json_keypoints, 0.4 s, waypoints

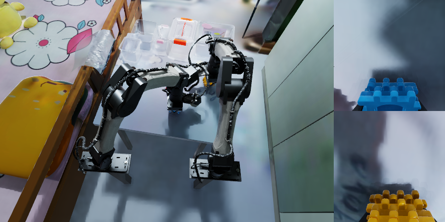R 437 -218 24, 0 0 -100, 98 19 0, 49. L 278 -49 16, -1 1 -100, -100 -1 1, 51. Camera -167 -38 828, 46 3 -89, 6 -100 0
{"right": {"points": [436.9, -217.9, 144.3, 403.0, -224.2, 24.3, 470.5, -211.0, 24.3]}, "left": {"points": [279.7, -49.9, 136.4, 242.6, -49.7, 16.9, 313.3, -48.7, 15.9]}}

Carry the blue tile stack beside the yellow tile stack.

{"right": {"points": [436.9, -218.0, 144.5, 408.4, -223.1, 24.5, 465.1, -212.1, 24.5]}, "left": {"points": [280.4, -49.3, 144.9, 233.6, -50.0, 25.5, 324.1, -48.8, 24.4]}}
